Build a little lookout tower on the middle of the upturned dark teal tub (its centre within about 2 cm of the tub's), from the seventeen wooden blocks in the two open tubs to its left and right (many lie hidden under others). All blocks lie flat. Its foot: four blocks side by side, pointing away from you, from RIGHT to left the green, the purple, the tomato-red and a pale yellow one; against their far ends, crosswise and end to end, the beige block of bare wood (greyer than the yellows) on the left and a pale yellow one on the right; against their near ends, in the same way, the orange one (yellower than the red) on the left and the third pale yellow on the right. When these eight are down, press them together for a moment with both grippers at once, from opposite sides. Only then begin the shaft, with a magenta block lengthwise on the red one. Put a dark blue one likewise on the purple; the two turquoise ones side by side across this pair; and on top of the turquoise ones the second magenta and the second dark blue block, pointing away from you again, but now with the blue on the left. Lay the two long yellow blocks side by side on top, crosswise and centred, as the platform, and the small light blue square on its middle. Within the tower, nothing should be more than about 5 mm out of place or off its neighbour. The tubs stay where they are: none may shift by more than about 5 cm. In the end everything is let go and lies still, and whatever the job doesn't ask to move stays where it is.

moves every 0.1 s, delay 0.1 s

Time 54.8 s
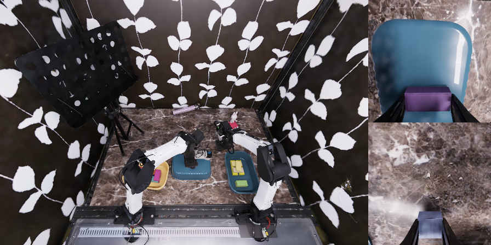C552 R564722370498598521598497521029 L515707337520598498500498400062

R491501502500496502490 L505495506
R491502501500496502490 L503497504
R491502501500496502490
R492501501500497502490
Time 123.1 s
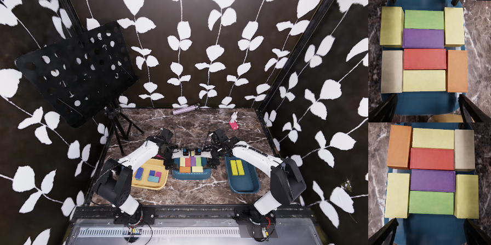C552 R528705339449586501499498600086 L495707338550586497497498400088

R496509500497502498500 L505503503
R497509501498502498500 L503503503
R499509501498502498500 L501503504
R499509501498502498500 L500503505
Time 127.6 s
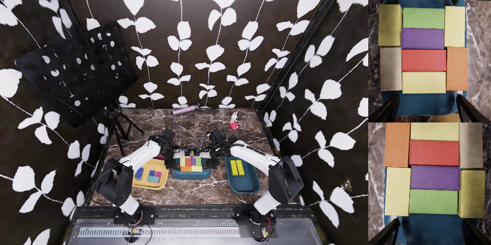C552 R529707339456590501500499600081 L495707338546589498497500400081

R499497500 L497500500
R498497500 L498501500
R498497500
R498497500
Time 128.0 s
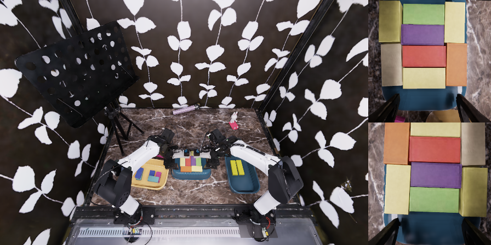C552 R529707339457590500501500600081 L494707338544590499497501400081

R498497500
R498497500
R498497500
R498497500
R498497500
R498498500
R499498501
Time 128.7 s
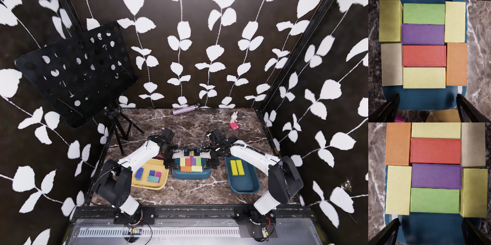C552 R529707339456590500500500600081 L494707338544590499497501400081

R499498501
R499498501
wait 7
R502500501
R504500502
R504500505501500501506
R503501507502500502506
R500501508502499502509
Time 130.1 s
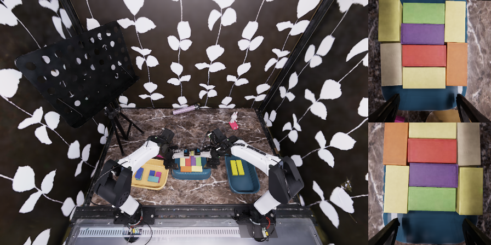C552 R530706340455589501502500600085 L494707338544590499497501400081

R499503507502499502505
R498504504
R498505503500499500500
R499506501
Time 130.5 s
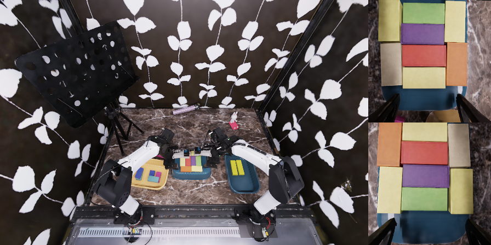C552 R529706342453588503502497600091 L493707338544590499497501400081

R500506500
R500506500
R499506500
R500506500
R500505500
R500505500
R499503500
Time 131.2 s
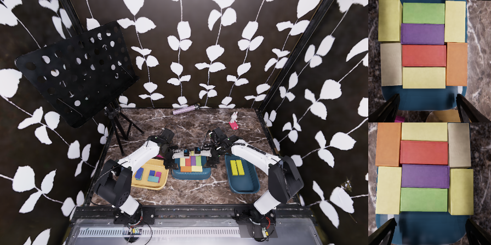C552 R529706342453588503502497600091 L493707338544590499497501400081

hold
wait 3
R498499501
R497499501500500502500
R496499501
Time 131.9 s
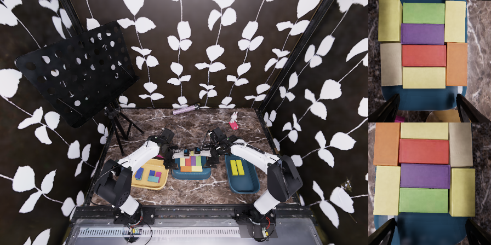C552 R529707342454589503501498600091 L493707338544590499497501400081

R496500500499500503500
R496500499
R496500499499500503500
R496500499
